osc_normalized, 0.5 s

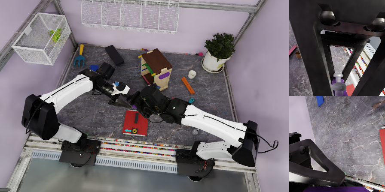R 173 37 230, 38 68 -63, -19 -61 -77, 67. L 179 54 224, -30 -89 -35, -95 32 0, 34. Camera -160 -30 888, 50 3 -87, 10 -100 2

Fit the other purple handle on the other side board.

[-0.003, 0.001, 0.000, -0.003, -0.002, 0.009, 0.42, -0.001, -0.001, -0.003, 0.004, 0.007, 0.001, 1.00]
